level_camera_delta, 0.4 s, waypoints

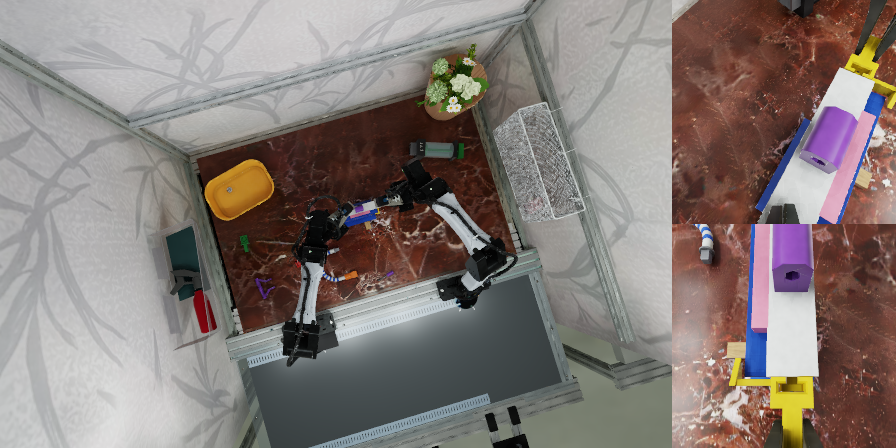R 170 1230 140, -61 78 -14, -27 -3 96, 10. L 28 1219 99, 55 63 55, 71 0 -71, 0. Camera 1378, 0 100 5, 100 0 0

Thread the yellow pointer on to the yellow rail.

R500517502498500499494 L501502498499500500500
